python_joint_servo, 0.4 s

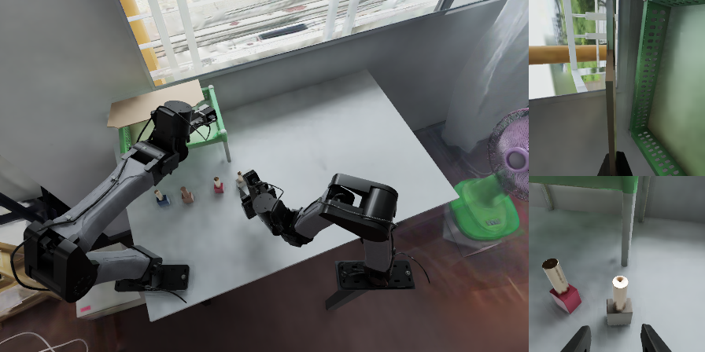R joints 66 109 35 51 32 12, 254 46 70, 80 49 -35, 53 -85 1, 41. L joints -29 71 59 -18 -42 66, 370 240 280, 88 28 -37, -35 -14 -93, 3. Camera -175 -8 937, 47 0 -88, -2 -100 -1
right.servo_j([1.148, 1.895, 0.610, 0.892, 0.553, 0.202])
right.gripper.move(0.041)
left.servo_j([-0.502, 1.238, 1.022, -0.311, -0.730, 1.154])
left.gripper.move(0.003)

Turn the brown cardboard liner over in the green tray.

right.servo_j([1.148, 1.885, 0.610, 0.897, 0.563, 0.200])
right.gripper.move(0.042)
left.servo_j([-0.508, 1.288, 1.026, -0.316, -0.715, 1.162])
left.gripper.move(0.000)
